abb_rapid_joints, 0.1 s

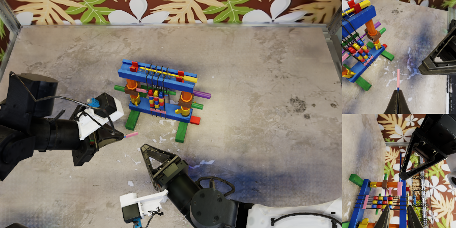R joints 74 89 25 62 33 -87, 191 50 188, 75 66 -5, 5 2 100, 24. L joints -19 61 47 -39 39 37, 222 116 196, 23 -75 -62, -94 -33 4, 2. Camera -6 -5 720, 48 1 -88, 1 -100 -1
T_ROB_R: MoveAbsJ [74.2,89.4,25.3,62.1,32.9,-87.4], vmax, fine, tool0;
T_ROB_R: g_MoveTo 24.0;
T_ROB_L: MoveAbsJ [-19.4,61.3,47.5,-38.6,38.8,36.7], vmax, fine, tool0;
T_ROB_L: g_MoveTo 1.6;

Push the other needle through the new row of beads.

T_ROB_R: g_MoveTo 25.0;
T_ROB_L: MoveAbsJ [-19.4,61.4,47.5,-39.2,39.2,36.7], vmax, fine, tool0;
T_ROB_L: g_MoveTo 0.0;
